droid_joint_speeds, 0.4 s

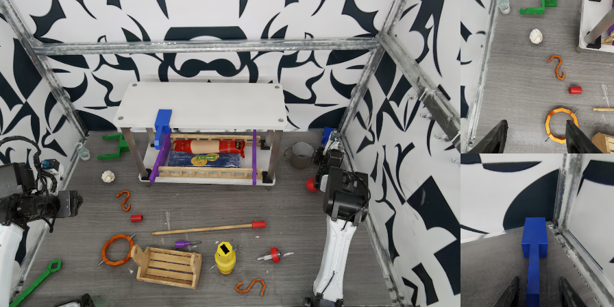R joints -16 142 83 43 3 0, 612 -482 38, 91 -30 -27, -31 -95 0, 42. L joints 17 61 65 -58 7 11, 268 367 225, 57 6 -82, 9 -100 0, 61. Camera -110 -83 889, 63 0 -77, -1 -100 -1

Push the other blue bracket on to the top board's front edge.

[0.02, 0.26, 0.44, -0.24, 0.02, 0.00, 0.55, 0.00, 0.00, 0.00, 0.00, 0.00, 0.00, 0.35]
